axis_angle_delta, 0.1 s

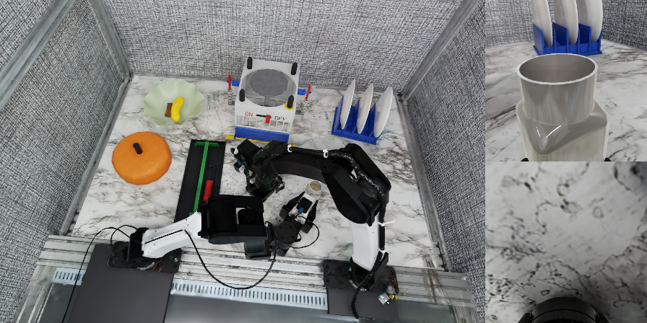R 230 -19 13, 1 1 -100, 78 -62 0, 40. L 215 -165 42, 86 -51 -3, -51 -86 -1, 44. Camera -161 22 871, 51 3 -86, 9 -100 1

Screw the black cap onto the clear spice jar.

right position: 0.0 -0.1 0.4; rotation: 0.33 -0.27 -0.90 0.3; gripper: 0.0
left position: 0.0 0.0 0.0; rotation: 0.48 0.45 0.76 0.1; gripper: 0.0
